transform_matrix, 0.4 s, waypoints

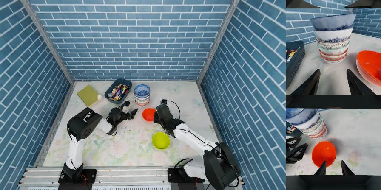R 331 -170 124, 73 12 -68, 1 -99 -16, 39. L 427 4 68, 75 -64 -18, -65 -76 0, 64. Camera -127 -58 883, 64 -1 -77, -1 -100 0
right matrix: 0.688 0.015 0.726 0.331 -0.107 -0.987 0.121 -0.170 0.718 -0.161 -0.677 0.124; gripper: 0.039
left matrix: 0.138 -0.648 0.749 0.427 -0.115 -0.762 -0.637 0.004 0.984 0.002 -0.180 0.068; gripper: 0.064

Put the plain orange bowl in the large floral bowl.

right matrix: 0.710 -0.004 0.704 0.327 -0.093 -0.992 0.088 -0.174 0.698 -0.128 -0.705 0.111; gripper: 0.040
left matrix: 0.138 -0.647 0.750 0.427 -0.114 -0.763 -0.637 0.004 0.984 0.002 -0.180 0.068
